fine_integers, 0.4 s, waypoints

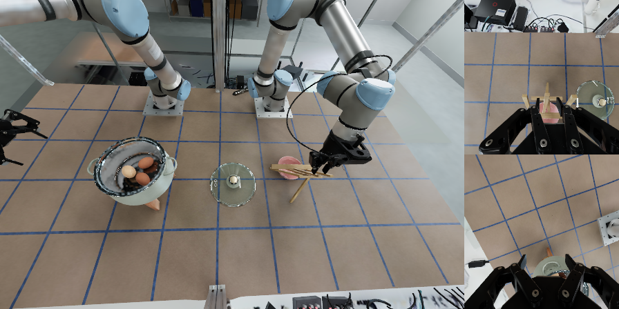R 602 -550 362, -10 3 -99, -94 33 10, 88. L 624 381 267, 25 0 -97, 2 -100 1, 42. Camera 870 11 807, -50 6 -86, 3 100 6
60185,-55036,36185,17771,-25108,-1289,8820,62389,38105,26744,31094,393,4017,4194

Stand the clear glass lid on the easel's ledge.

60164,-55026,36214,17792,-25097,-1267,8817,60237,26629,27738,30332,7505,2732,4194
